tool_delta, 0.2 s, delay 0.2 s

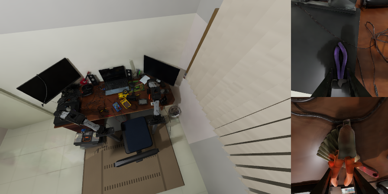R 68 1219 756, 5 100 -2, 100 -6 -4, 47. L -879 1170 453, -21 83 52, 93 1 37, 34. Camera 1239, 0 86 51, 100 1 0

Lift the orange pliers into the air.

R497498452505515502456 L528508457508510502501
